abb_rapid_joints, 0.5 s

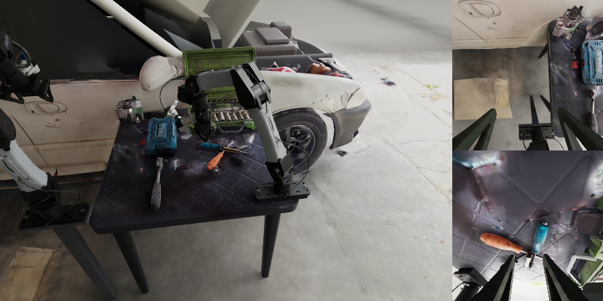R joints 43 120 98 -73 1 -41, 283 -136 87, -5 -7 -100, 99 -11 -4, 45. L joints 12 78 98 -85 6 12, 273 431 309, 43 -1 -90, -2 -100 0, 92. Camera -593 -101 730, 76 -11 -64, -14 -99 0
T_ROB_R: MoveAbsJ [42.7,119.6,98.2,-73.4,1.2,-41.1], vmax, fine, tool0;
T_ROB_R: g_MoveTo 44.8;
T_ROB_L: MoveAbsJ [12.0,77.6,97.5,-84.9,5.8,12.1], vmax, fine, tool0;
T_ROB_L: g_MoveTo 92.2;

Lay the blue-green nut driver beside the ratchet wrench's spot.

T_ROB_R: MoveAbsJ [38.0,118.7,96.1,-71.2,1.5,-35.7], vmax, fine, tool0;
T_ROB_R: g_MoveTo 45.9;
